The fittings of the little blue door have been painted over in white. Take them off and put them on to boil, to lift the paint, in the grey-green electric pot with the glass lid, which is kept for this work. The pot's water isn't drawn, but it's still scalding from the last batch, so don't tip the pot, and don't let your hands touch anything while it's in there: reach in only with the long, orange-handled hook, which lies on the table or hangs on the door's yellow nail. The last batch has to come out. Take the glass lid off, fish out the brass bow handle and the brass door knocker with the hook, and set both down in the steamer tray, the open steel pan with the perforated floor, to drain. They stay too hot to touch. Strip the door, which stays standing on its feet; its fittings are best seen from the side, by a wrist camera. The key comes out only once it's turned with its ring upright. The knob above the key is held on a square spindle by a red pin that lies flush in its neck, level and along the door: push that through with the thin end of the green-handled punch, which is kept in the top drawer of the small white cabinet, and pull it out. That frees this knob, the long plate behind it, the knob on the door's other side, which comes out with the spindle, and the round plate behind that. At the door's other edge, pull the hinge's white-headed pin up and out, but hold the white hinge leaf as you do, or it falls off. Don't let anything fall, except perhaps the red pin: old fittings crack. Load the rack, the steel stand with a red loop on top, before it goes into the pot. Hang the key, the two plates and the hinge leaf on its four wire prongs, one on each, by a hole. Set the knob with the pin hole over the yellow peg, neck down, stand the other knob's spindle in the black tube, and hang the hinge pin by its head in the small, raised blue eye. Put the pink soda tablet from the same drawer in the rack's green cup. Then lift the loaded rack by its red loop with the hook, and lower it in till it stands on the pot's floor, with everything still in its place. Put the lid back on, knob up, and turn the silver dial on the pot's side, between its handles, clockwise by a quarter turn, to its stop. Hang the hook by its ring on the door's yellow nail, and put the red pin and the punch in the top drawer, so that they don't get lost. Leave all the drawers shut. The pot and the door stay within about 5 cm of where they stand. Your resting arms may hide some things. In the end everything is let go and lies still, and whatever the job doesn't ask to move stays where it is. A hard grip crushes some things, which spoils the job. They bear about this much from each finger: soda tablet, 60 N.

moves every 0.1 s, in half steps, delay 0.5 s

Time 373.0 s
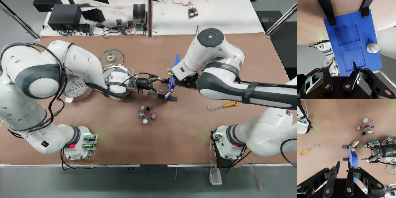C569 R545654339503599513402500519030e639560262 L523680345600504493508480598068e405579308

L478484476425490498500e482480480
L476484478426490496500e484480481
L475486480429490496500e483482483
L476486478432490495500e484482481
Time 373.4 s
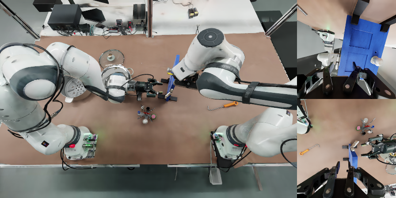C569 R545654339503599513402500519030e639560262 L522681340600502495504523597068e404578306

L478486479435490497500e484482481
L477486481438490497500e482480480
L477484484441490497500e482480480
L476484485444490496500e482482480
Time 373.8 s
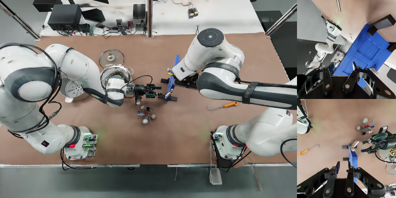C569 R545654339503599513402500519030e639560262 L520681336600502498501559581068e403577305

L476484485446490496500e484482481
L478484486451490496500e484482481
L479484488455490494500e484484481
L480484490459490495500e486484482
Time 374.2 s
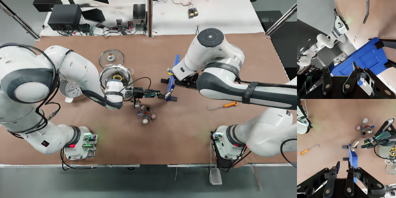C569 R545654339503599513402500519030e639560262 L518682332600501500499583556068e403576304

L480484490464492496500e485486484
L481484492466492495500e485486484
L482482494471492496500e486486485
L484482495475492497500e487486483
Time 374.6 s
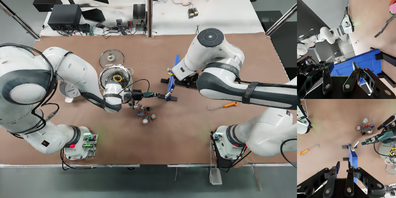C569 R545654339503599513402500519030e639560262 L516683330600502503498595531068e402575303

L485482497481492496500e487486483
L486482499485494497500e489488485
L487482501491494496500e488488486
L490480503494494495500e489488487
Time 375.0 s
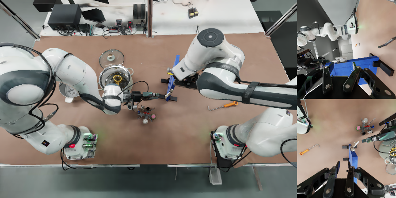C569 R545654339503599513402500519030e639560262 L515683328600502504498599512068e402574302

L490480503497494498500
L490482503497494498500
L490482503
L490482503
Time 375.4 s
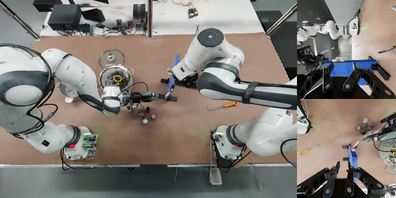C569 R545654339503599513402500519030e639560262 L514684327600502505498600502068e402574301

L492480504
L492480504
L493482500
L493484500
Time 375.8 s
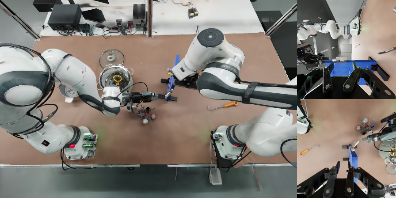C569 R545654339503599514402500519030e639560262 L514684327600502506498600500068e402574301

L494488501
L494488501
L496488502
L496488502
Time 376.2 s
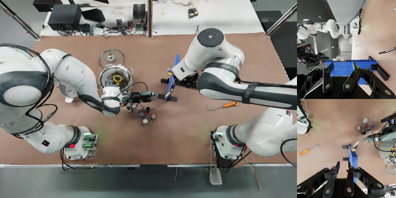C569 R545654339503599514402500519030e639560262 L514683327600501507499600499068e401573301

L496488502
L496488502
L496488502
L496490499
L496492499
L496496499
hold
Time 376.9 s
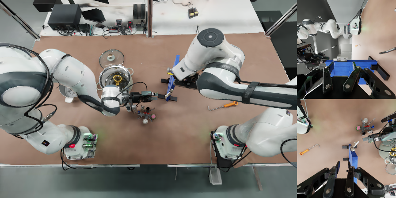C569 R545654339503599514402500519030e639560262 L513683327600501507499600499068e401573300

hold
hold
hold
hold
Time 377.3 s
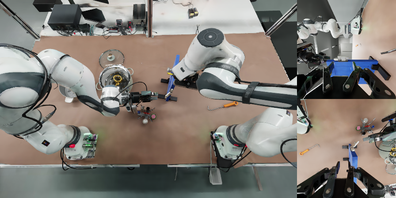C569 R545654339503599514402500519030e639560262 L513681327600501508499600499068e400572300

hold
R493502485
R488504472
R477508446
R471512424
R464526420
R464540424
R463556449
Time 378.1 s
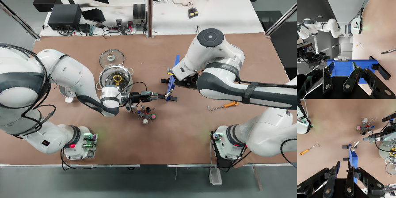C569 R545654338503599514402500519030e639560262 L513681327600501508499600499068e400572299

R464566471
R471560486496506502500
R475556494497506500500
R477548498
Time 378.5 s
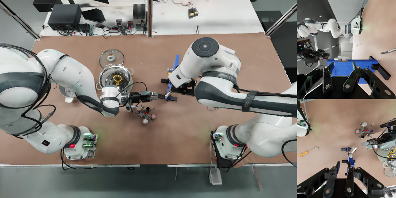C569 R540656330503599515402501518030e639560262 L513681327600501508499600499068e400572299

R481538499
R487528508
R492520514
R496514519
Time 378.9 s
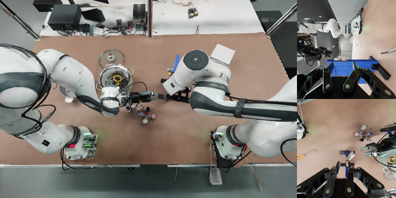C569 R535663326503599514402501518030e636560263 L513681327600501508499600499068e400572299

R497508518
R499506519
R499504522
R500502524
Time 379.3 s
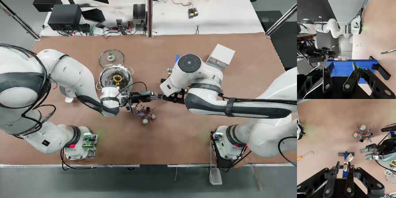C569 R533669326503599513402501518030e632560266 L513681327600501508499600499068e400572299

R499502522
R498502516
R498504513
R497504510
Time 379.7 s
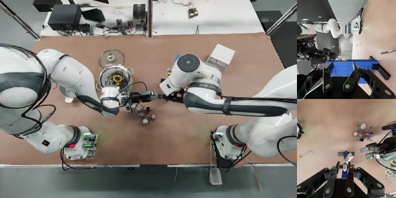C569 R533670328503599513402501519030e631560267 L513681327600501508499600499068e400572299

R497504508
R498502506
R499500504
hold
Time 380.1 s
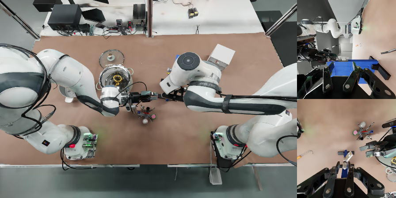C569 R533670329503599513402501520030e630560268 L513681327600501508499600499068e400572299

hold
hold
L513498502
L528498503
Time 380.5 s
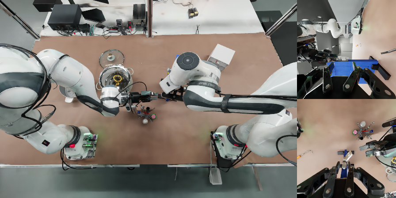C569 R533670330503599513402501520030e630560268 L513681327600501508499600499068e400572299

L544496504
L557500507503500500500
L558508505
L555516503
L548522502
L542524503
L539524504
L536522504
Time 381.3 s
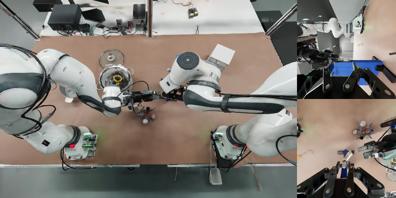C569 R533670331503599513402501520030e630560268 L517678328600499509501600500068e401572299

L529522501
L529522501
L529522501
L527522500
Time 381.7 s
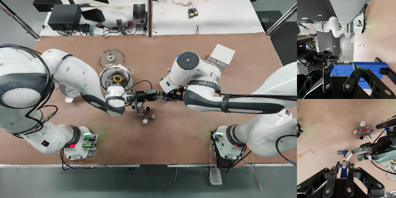C569 R533670331503599514402501520030e630560268 L522678328600498508502600499068e403574300

L529522501
L530522499
L527522500
L522522501
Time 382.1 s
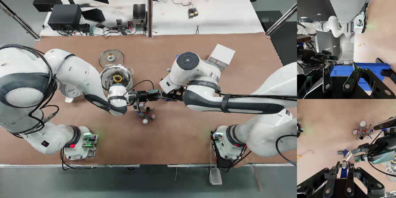C569 R533670331503599514402501520030e630560268 L525678329600498508502600499068e404575301

L519522501e509516519
L514522501e507514517
L513522502
L511522505
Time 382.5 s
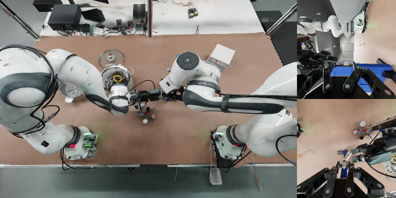C569 R533670331503599514402501520030e630560268 L527678329600498508502600499068e405575301

L510520507
L510520507
L511520505
L511520505
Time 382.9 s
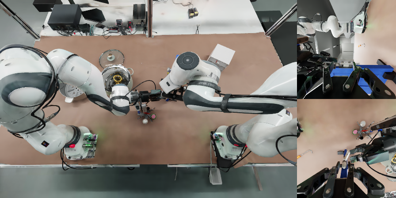C569 R533670331503599514402501520030e630560268 L528678328600498508502600499068e405576302

L511520505
L510520507
L510520507
L508516506
L506514505
L506512505
L506512505
L506512505
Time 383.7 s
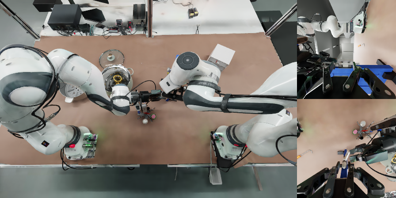C569 R533670331503599514402501520030e630560268 L528679328600499508501600500068e405576302

L506512505
L506512505
L506512505
L506510502
L504506501
L503504500
hold
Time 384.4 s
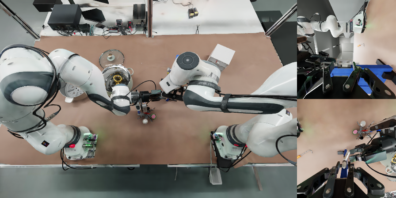C569 R533670331503599514402501520030e630560268 L529679328600499508501600500068e406577303

hold
hold
hold
R500500500499500502470 L498500499500500500460
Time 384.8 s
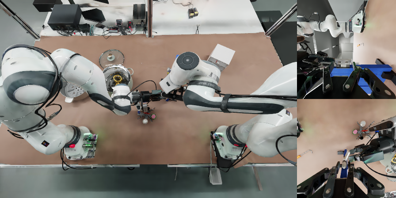C569 R533670331503599514402501520030e630560268 L530680329600500508500600500068e406577304

R500500500499500502470 L498500499500500500460
R500500500499500502472 L498500499500500500460
R500502500499500502486 L496506499499500502460
R500502500499500502486 L496506499499500502460
R500502500499500502486 L496506499499500502460
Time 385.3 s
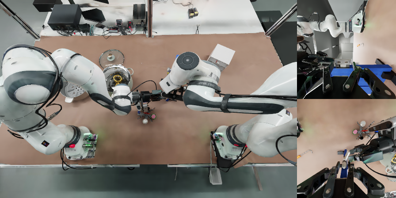C569 R533670331503599514402501520029e630560268 L530681329600500508500600500067e406578304

R500502500 L496506499
R500502500 L496506499
R498502499 L496506499
R498500499 L496506499
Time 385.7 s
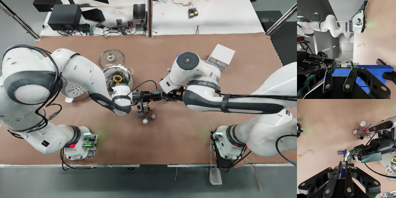C569 R533670331503599514402501520014e630560268 L530680329600499508501600500053e406578304

R498502499 L496506499
R498502499 L496506499
R498502499 L496506499
R498502499 L496506499
R498502499 L496506499
L496506499
L496506499
L496506499
R498492499 L496506499
R498482499 L496506499
R498472499 L496506499
R498464499 L496506499
R498454499 L496506499
R498444499 L496506499
R498436499 L496506499
R498428499 L496506499
R498420499 L496506499
R498416499 L496506499
